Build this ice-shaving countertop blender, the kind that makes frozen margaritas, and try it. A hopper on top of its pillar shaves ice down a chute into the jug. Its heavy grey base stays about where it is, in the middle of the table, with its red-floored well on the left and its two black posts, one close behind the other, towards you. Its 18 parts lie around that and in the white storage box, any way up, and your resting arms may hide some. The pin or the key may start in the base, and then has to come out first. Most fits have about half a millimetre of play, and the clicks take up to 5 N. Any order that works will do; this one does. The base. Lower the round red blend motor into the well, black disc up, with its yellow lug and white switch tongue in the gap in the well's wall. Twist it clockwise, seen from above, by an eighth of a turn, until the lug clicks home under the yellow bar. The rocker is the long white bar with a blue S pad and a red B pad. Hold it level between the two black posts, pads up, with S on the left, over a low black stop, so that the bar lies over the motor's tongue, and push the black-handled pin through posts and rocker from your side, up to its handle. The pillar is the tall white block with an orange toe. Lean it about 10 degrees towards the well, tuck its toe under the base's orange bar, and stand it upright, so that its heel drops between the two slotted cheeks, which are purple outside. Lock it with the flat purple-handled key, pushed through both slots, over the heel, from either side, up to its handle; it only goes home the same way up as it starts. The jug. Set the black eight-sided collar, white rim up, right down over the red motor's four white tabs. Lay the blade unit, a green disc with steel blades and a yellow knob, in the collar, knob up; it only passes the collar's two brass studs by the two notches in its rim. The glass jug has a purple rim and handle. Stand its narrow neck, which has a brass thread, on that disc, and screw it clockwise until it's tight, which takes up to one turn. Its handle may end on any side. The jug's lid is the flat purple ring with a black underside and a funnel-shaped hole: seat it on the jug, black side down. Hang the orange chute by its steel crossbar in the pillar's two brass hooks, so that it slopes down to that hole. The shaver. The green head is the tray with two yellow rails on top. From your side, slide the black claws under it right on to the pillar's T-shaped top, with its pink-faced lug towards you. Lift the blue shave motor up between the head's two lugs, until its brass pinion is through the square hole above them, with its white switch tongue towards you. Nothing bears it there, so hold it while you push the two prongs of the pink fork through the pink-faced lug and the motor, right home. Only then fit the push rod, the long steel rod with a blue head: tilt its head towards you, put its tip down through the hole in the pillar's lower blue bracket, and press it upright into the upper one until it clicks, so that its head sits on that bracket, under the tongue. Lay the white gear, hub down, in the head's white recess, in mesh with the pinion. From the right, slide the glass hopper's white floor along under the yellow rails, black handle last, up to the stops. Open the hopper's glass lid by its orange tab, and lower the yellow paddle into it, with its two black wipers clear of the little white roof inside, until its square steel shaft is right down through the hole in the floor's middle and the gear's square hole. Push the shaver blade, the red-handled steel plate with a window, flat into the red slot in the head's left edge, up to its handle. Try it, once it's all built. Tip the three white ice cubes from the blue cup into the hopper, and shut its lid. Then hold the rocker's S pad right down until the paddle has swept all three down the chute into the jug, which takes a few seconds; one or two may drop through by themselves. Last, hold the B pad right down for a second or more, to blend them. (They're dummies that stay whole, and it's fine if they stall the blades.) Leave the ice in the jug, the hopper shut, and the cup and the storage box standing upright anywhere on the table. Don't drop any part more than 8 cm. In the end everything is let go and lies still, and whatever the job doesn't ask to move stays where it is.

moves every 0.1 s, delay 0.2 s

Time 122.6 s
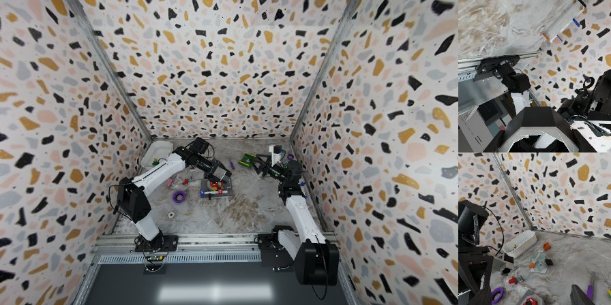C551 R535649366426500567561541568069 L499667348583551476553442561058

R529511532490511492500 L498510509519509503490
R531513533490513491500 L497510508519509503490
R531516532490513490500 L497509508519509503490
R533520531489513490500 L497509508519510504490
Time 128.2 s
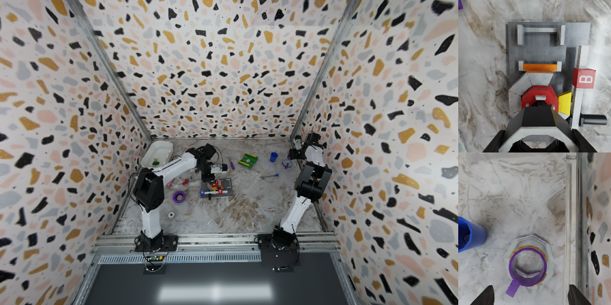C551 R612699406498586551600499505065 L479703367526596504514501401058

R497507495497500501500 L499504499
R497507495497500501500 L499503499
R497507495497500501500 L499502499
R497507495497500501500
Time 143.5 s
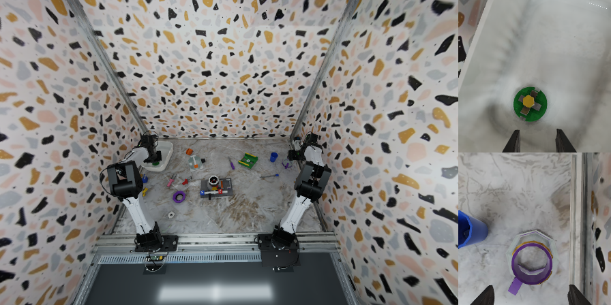C551 R611702405498587549600500505065 L377710408475588540595514529033

L494496502
L495496502
L495496502
L495496502
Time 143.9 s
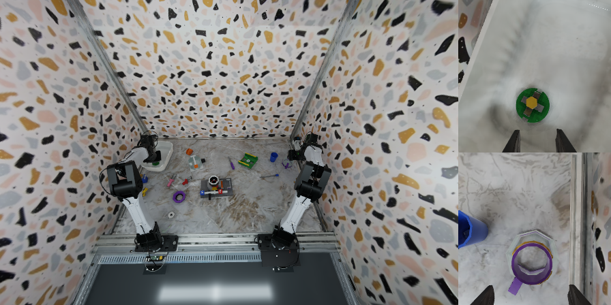C551 R611702405498587549600500505065 L376710408474588540594514530033

L496496502
L496496502
L496496502
L496496502
L496496502
L496496502
L497496502
L497496502
L498497502
L499497502
L499497502
L499497502
L499497502
L499497502
L499498501
L499498501
L500498501
L500498501
L500498501
L500498501
L500498501
L500498501
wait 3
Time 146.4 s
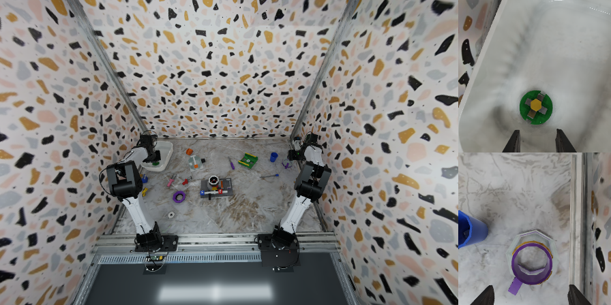C551 R611702405498587549600500505065 L375709408473587541594515531033

L497504505501500501500
L494509508501499502500
L493512510
L494515508
L494514506
L495511505
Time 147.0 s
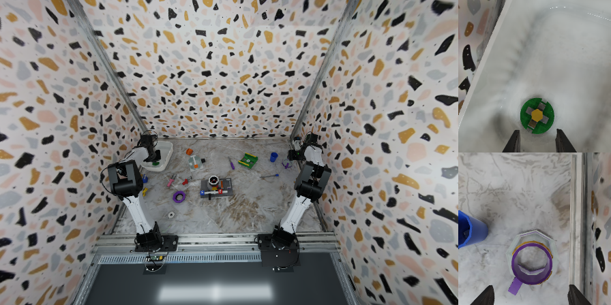C551 R611702405498587549600500505065 L374711410471586542594516531033

L495509504
L496510504
L496510503
L496511503
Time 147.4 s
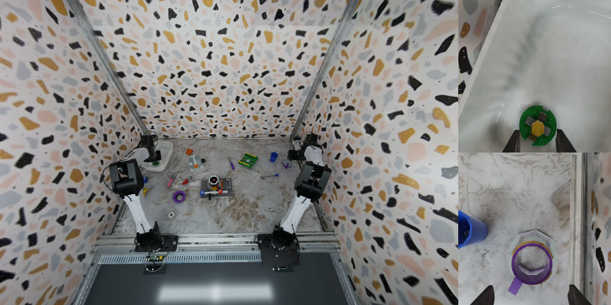C551 R611702405498587549600500505065 L373713412471586542594516531033

L497508502
L498506501
L499504500
L499504500
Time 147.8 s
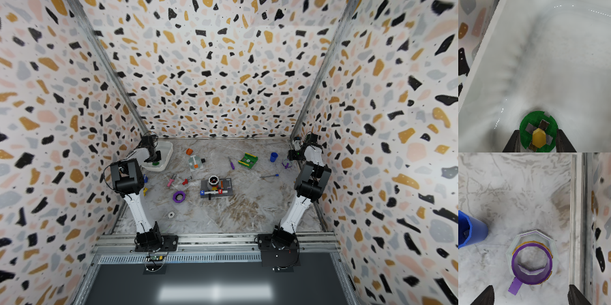C551 R611702405498587549600500505065 L372715413471586542594516531033

L499504499
L499504499
L500505499
L500505499
L500505499
L500505499
L499505499
L500505499
L500505499
L500505499
L500505499
L500505499
L500504499
L499503499
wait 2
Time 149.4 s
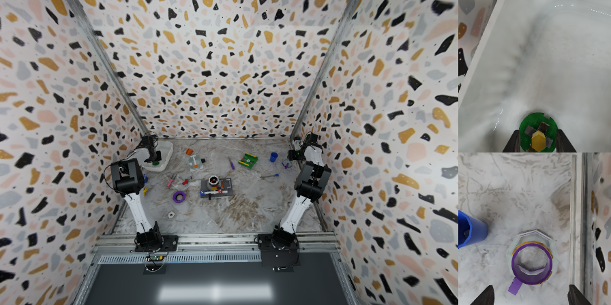C551 R611702405498587549600500505065 L372716413471586542594517531032

L500501499501500500468
L500501499501500500468
L500501499500500500488
L501502498500500500491
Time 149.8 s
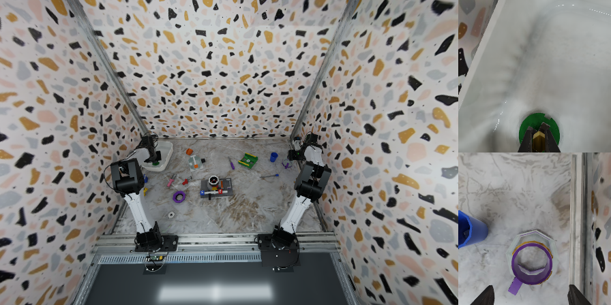C551 R611702405498587549600500505065 L372716413471586542593517531011

L501502497500500500491
L501502497500500500491
L501503497
L501503496
L501503496
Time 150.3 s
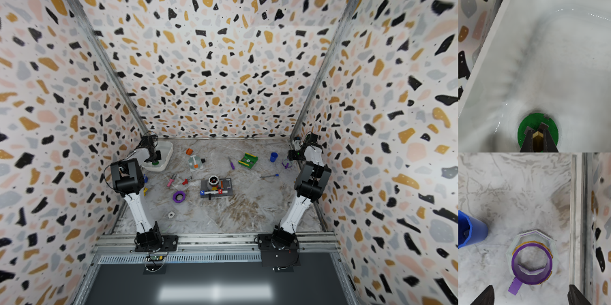C551 R611702405498587549600500505065 L371716414470585543593516532010

L501503496
L501503496
L501503496
L501503496
L501503496
L501503496
L501501497
L501501497
L501501496
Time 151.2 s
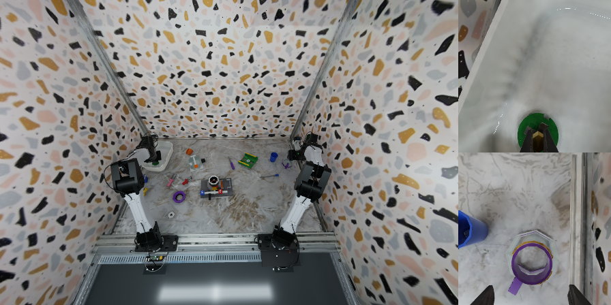C551 R611702405498587549600500505065 L371716414470585543593516532010

L501501496
L501492496
L502482496
L502469496
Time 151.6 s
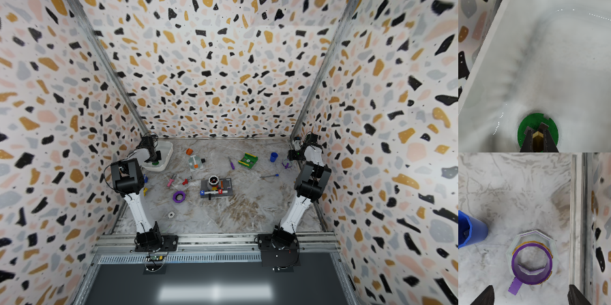C551 R611702405498587549600500505065 L371716414470585544593517532010

L502456496
L512443496501503499491
L523435494503506499491
L537431487504510498491
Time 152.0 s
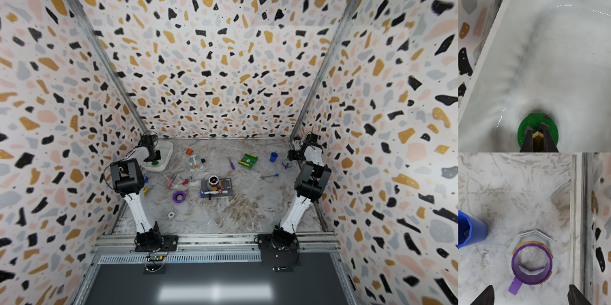C551 R611702405498587549600500505065 L372713413471587540594517531010

L549429484505513498491
L557433480505516497491
L559440475504517496491
L556456475502516496491
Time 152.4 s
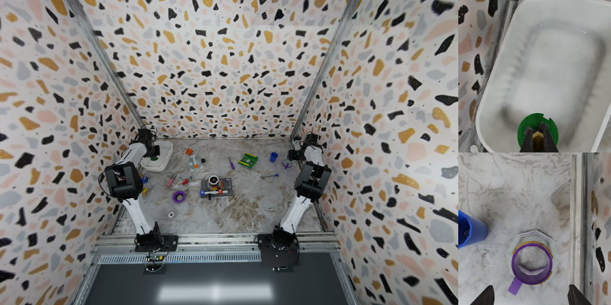C551 R611702405498587549600500505065 L380695410474585545595516525010

L552469477501516496491
L550477480501516496491
L537484485500512496491
L538485488502512496491
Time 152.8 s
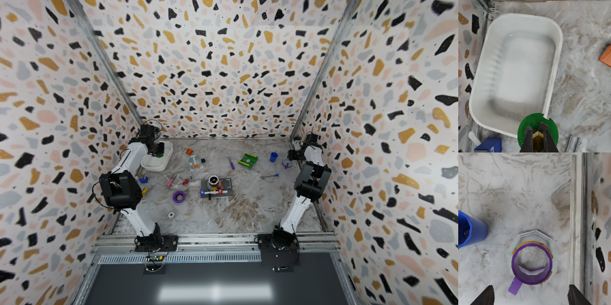C551 R611702405498587549600500505065 L395682404483584552599513511010

L543486490503513496491
L552486489504516496491
L542483493505513496491
L540483495506514496491
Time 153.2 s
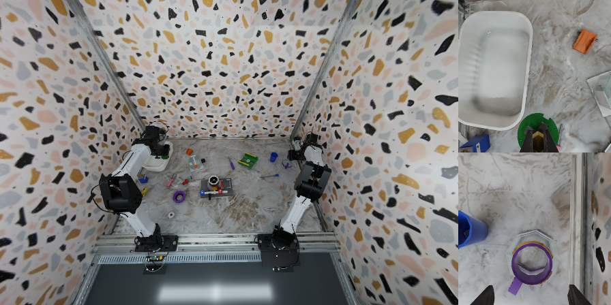C551 R611702405498587549600500505065 L406682401491585552599511499010

L541485495507514496491
L549487493507517495491
L542486495507514495491
L542484495507514495491
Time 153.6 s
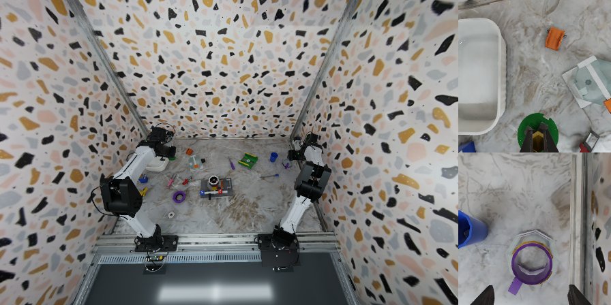C551 R611702405498587549600500505065 L417682398500585553599509487010

L543484494508514495491
L551486490508517494491
L541485492507514495491
L539484491507514494491
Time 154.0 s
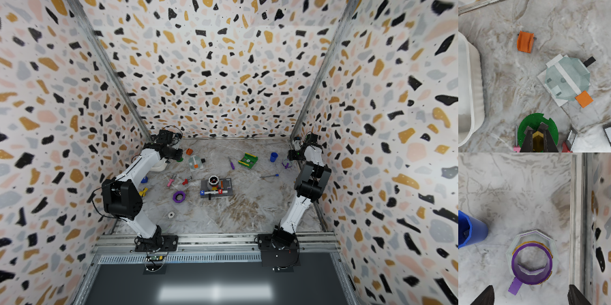C551 R611702405498587549600500505065 L429683396509584554596507474010

L541484490507515494491
L549486485507517494491
L541484488507514494491
L539484486507514494491
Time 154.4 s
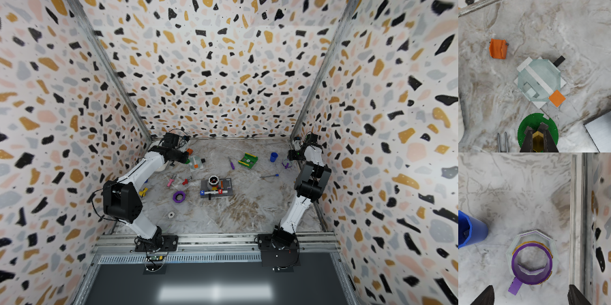C551 R611702405498587549600500505065 L439684393518582554592505462010

L540484484507515494491
L547485480507518493491
L540484484506515493491
L537484483506514493491
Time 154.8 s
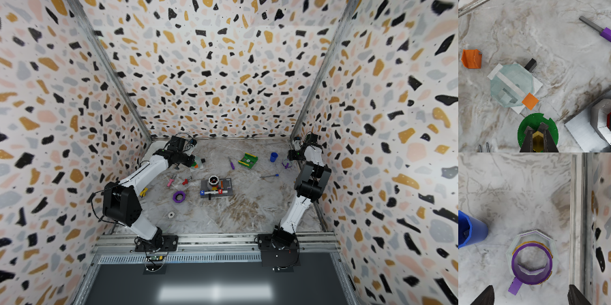C551 R611702405498587549600500505065 L450685389527581552587503450010

L538485480507515493491
L545486473507518493491
L537484479506515493491
L535483479506515492491
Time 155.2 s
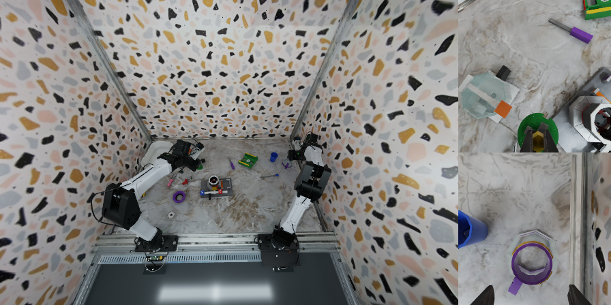C551 R611702405498587549600500505065 L460686383536579549579502439010

L536484477506515492491
L540486471506517492491
L535484475506515493491
L528489481506513493491
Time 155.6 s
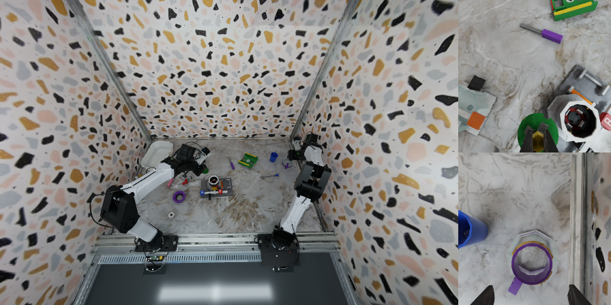C551 R611702405498587549600500505065 L469687376545577545571500429010

L522493485505511493491
L521497484504510493491
L521495485504509493491
L518489490505507493491
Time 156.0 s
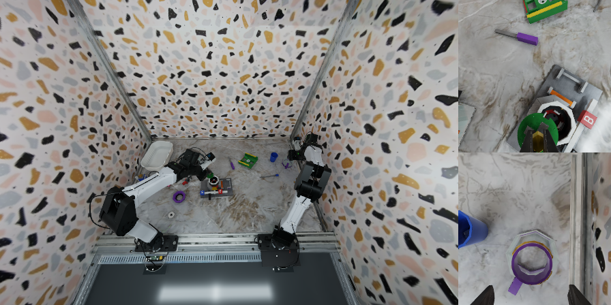C551 R611702405498587549600500505065 L476690370551575541563500422010

L515488494505506494491
L512488497505505494491
L511491496504504495491
L510494496504504495491
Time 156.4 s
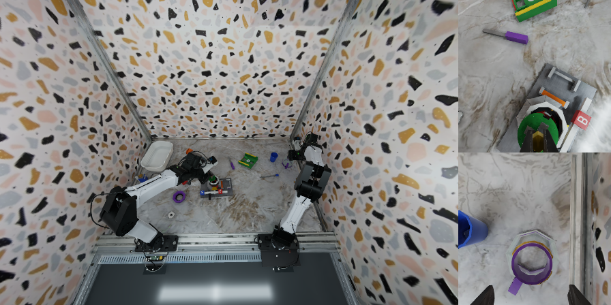C551 R611702405498587549600500505065 L478692368554574540560499420010

L510494496503504495491
L510495497503504495491
L510493497503504495491
L510492497503504496491
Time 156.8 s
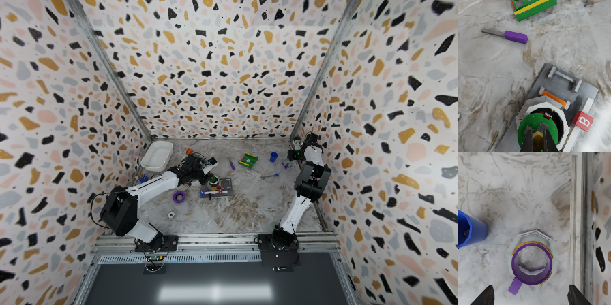C551 R611702405498587549600500505065 L478694368554574540560500420010

L509491497502504496491
L509490497502504496491
L509490496502504496491
L509490496502503496491
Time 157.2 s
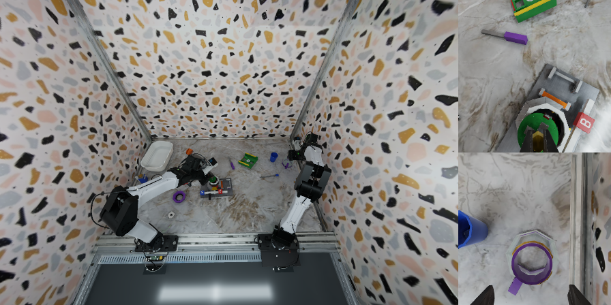C551 R611702405498587549600500505065 L478695368555573541560500420010

L509490496502503496491
L509491496502503496491
L509490496501503497491
L509490496501503497491
L509490496501503497491
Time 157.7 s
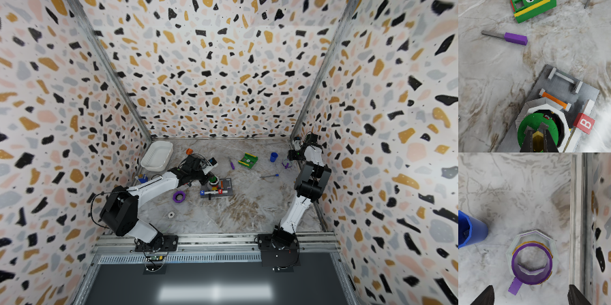C551 R611702405498587549600500505065 L479695368555573541559500420010

L509490496501503497491
L508490496501503497491
L508490496501503497491
L508490497501503497491
L507490497501503497491
L507490497501503497491
L507490497501503497491
L507490498501502497491
L507490498501502497491
L506490498502502497491
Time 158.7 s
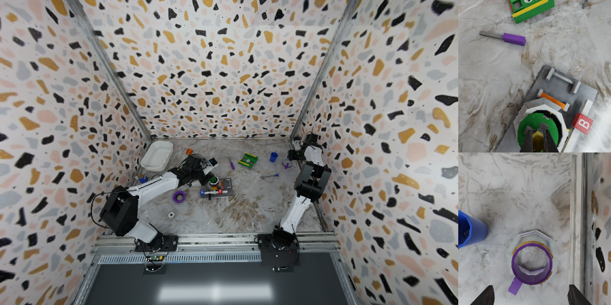C551 R611702405498587549600500505065 L479695368556573540559500419010

L505490499502502497491
L505491499502502497491
L505491499502502497491
L504491500502501497491
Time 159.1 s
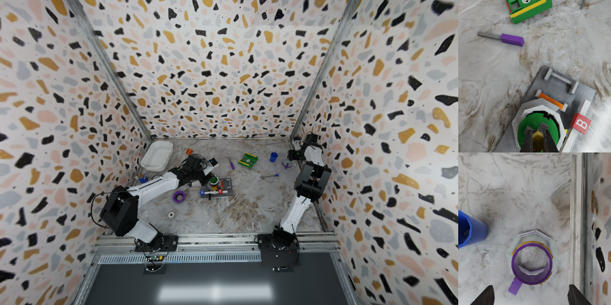C551 R611702405498587549600500505065 L480695367556572540558499419010

L504491500502501498491
L504491500502501498491
L504491500502501498491
L504491500502501498491
L504491500502501498491
L504491500502501498491
L503491501502501498491
L502492501
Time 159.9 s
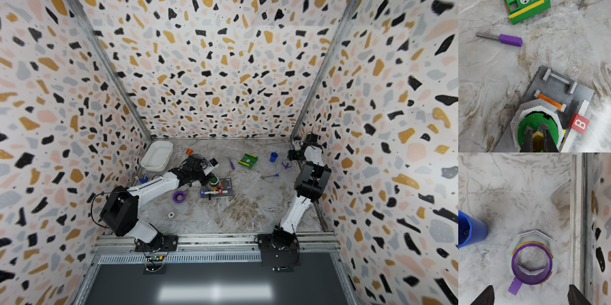C551 R611702405498587549600500505065 L480695367557572539558499418010

L502492502
L502492502
L502493502
L502493502
L502493502
L502493502
L501493502
L501493502
L501495501
L501496501
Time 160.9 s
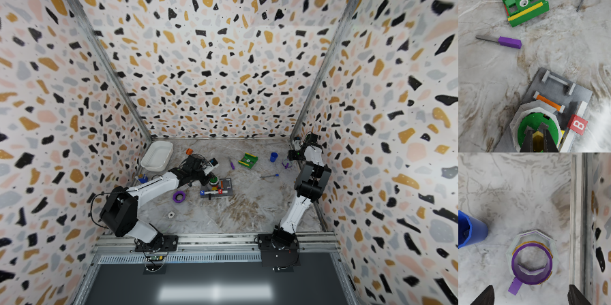C551 R611702405498587549600500505065 L480694367558572539557499418010

L500497501
L500497501
L500497501
L500497501
L500497501
L500498501
L500498501
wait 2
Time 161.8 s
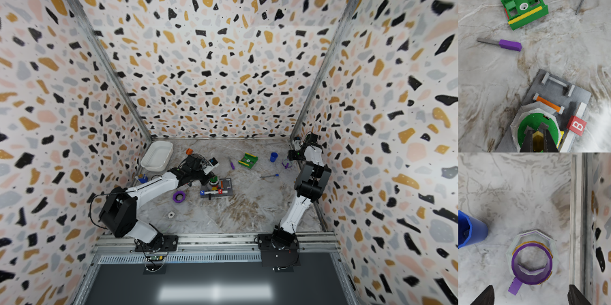C551 R611702405498587549600500505065 L481693367558571540557500418010

L500503501
L499506501
L499509500
L498512499
L497516498
L495520497
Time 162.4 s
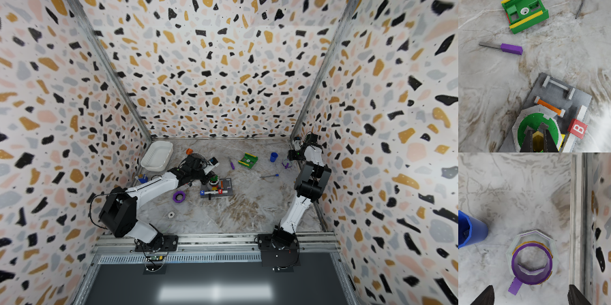C551 R611702405498587549600500505065 L481692368559569541557500418010

L496519497497499501491
L496517496497500501491
L497515497497500501491
L496515497497499502491
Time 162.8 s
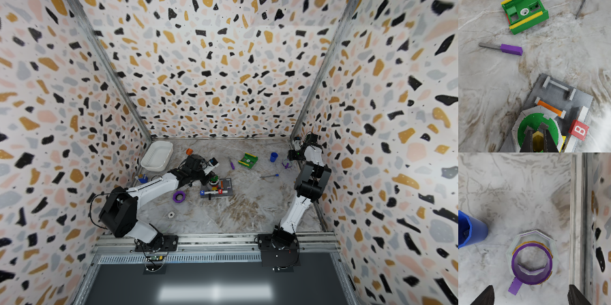C551 R611702405498587549600500505065 L481693368560568542557501417010

L496515496497499502491
L496516496497499502491
L495516497496499502491
L495515497496499502491
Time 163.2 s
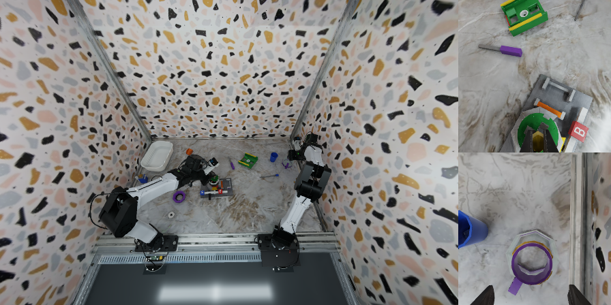C551 R611702405498587549600500505065 L482693368561568542556501417010

L496515497496499502491
L496515497497499502491
L496515497497499502491
L496515497496499502491
L495515496496499502491
L495515496496499503491
L495515496496499503491
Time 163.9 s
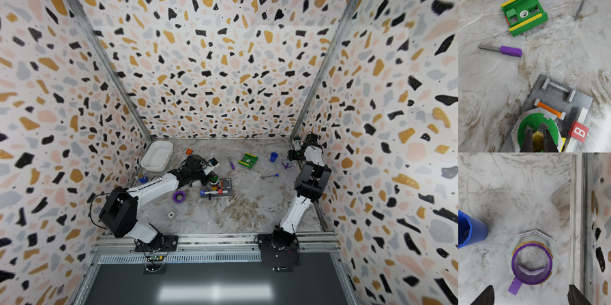C551 R611702405498587549600500505065 L482693368561568542556501417010

L495515496496499503491
L495515496496499503491
L495515496496499503491
L495515496496499502491
L496514497497499502491
L497511498497499502491
L498507500
L498506500
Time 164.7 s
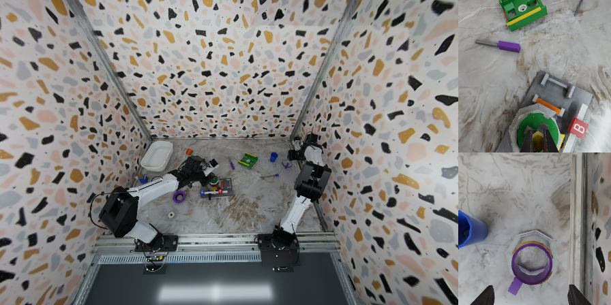C551 R611702405498587549600500505065 L481695367560569541556500417010

L498506500
L499506501
L498507501
L497507502
L497507502
L497507502
L497507501
L497507501
L497507501
L497507501
L497507501
L498507501
L498507500
L498507500
L498506500
L498506500
L498506500
L498506500
L498506500
L498506500
L499504500
L499502500
